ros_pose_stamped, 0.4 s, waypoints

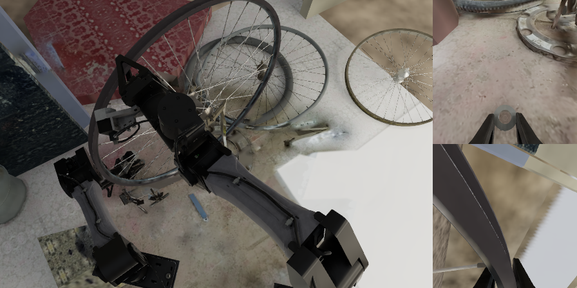R 353 270 767, 64 75 16, -37 12 92, 21. L 377 435 56, 72 -48 -50, -56 -82 -3, 25. Camera 42 28 1194, 40 8 -91, 21 -98 0
right_pose: {position: {x: 0.3533, y: 0.2703, z: 0.7673}, orientation: {x: 0.108, y: 0.640, z: 0.654, w: 0.388}}
right_gripper: {position: 0.0206}
left_pose: {position: {x: 0.3771, y: 0.4345, z: 0.0559}, orientation: {x: 0.826, y: -0.263, z: 0.480, w: 0.135}}
left_gripper: {position: 0.0253}

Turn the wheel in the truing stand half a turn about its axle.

right_pose: {position: {x: 0.4337, y: 0.2087, z: 0.8017}, orientation: {x: 0.230, y: 0.622, z: 0.682, w: 0.308}}
right_gripper: {position: 0.0150}
left_pose: {position: {x: 0.3040, y: 0.4294, z: 0.0465}, orientation: {x: 0.861, y: -0.351, z: 0.346, w: 0.123}}
left_gripper: {position: 0.0209}
